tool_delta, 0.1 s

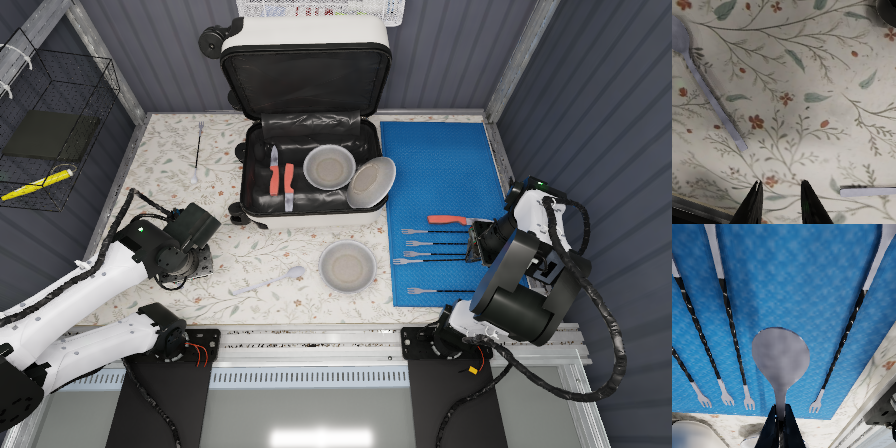R 321 749 357, -21 98 2, 4 3 -100, 5. L -314 736 329, -17 93 32, 96 8 27, 27. Camera 827, 1 86 52, 100 -1 0

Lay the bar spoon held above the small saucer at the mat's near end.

R529515510497501501495 L506478511511506482501
